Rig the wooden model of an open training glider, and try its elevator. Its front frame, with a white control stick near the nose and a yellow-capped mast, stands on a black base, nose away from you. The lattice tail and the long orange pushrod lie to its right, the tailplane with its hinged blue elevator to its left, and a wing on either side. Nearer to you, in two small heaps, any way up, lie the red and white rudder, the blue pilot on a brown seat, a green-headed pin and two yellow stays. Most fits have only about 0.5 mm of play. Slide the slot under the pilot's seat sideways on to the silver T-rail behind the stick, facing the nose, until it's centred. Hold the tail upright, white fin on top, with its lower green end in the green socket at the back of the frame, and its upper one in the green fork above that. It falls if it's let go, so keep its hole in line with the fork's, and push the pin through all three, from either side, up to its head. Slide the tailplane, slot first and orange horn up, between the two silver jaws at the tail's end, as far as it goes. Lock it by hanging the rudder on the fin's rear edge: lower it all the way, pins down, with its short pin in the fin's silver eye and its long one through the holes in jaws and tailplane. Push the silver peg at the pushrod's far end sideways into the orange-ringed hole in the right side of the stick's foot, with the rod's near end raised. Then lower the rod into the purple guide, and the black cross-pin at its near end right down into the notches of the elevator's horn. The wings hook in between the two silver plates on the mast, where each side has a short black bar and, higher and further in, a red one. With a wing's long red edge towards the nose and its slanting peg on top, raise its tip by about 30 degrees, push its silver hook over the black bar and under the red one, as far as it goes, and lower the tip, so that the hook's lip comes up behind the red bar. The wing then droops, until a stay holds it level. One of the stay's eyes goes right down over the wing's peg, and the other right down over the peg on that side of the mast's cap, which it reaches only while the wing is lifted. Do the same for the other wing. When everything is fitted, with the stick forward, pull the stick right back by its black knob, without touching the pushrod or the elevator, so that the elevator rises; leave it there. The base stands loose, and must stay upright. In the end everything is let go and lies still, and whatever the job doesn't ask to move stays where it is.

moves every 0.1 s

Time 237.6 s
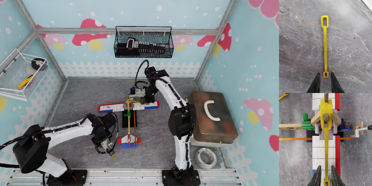C552 R506681374460592498493499600018 L451713321505600495425501434019

L502516500
L499517497
L498517496
L497518495498501502500
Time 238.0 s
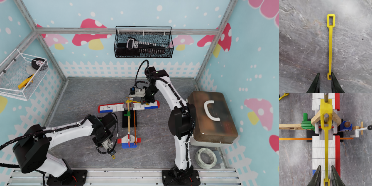C552 R506681374460592498493499600018 L452715322508600498425505434019

L496518494497501503500
L495518493497501503500
L495518492497501503500
L495518492497501503500
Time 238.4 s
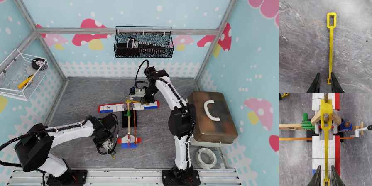C552 R506681374460592498493499600018 L452718322508600498425505434019

L495515492497501504500
L496512493497501503500
L495511493497501503500
L495510493497500503500
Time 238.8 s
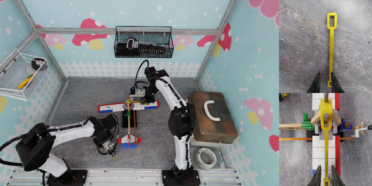C552 R506681374460592498493499600018 L452719322508600498425505434019

L494510492497500503500
L495508493497500503500
L497505496
L499502498
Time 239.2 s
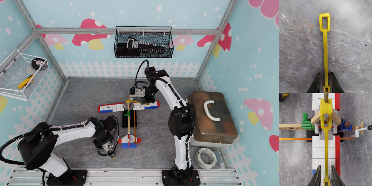C552 R506681374460592498493499600018 L451721320506600496424502435019

hold
hold
hold
L499500499500500500481
L499500499500500500481
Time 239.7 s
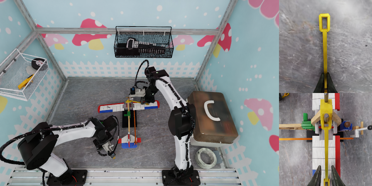C552 R506681374460592498493499600018 L451721321506600496425502434005

L499500499500500500495
hold
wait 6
R501493501 L499489500
R503486501 L498478501
